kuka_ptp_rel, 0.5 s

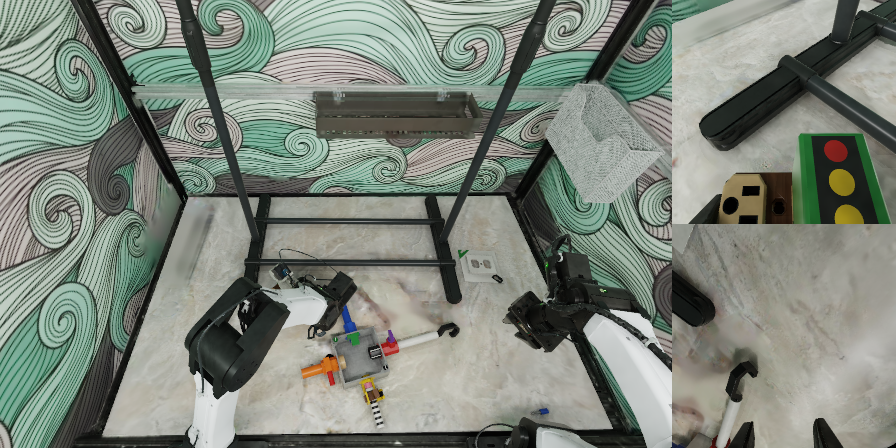R joints -8 68 53 -64 -6 46, 227 -323 142, 24 8 -97, -79 -57 -24, 31. L joints -38 115 60 -29 -61 -81, 359 206 53, 59 64 -49, 73 -68 -2, 58. Camera -52 74 844, 63 -1 -78, -1 -100 1

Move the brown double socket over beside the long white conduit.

R: GRIP(31.7)
L: PTP_REL {A1 -2.53, A2 -8.28, A3 -13.15, A4 27.12, A5 8.16, A6 26.82}
L: GRIP(16.7)
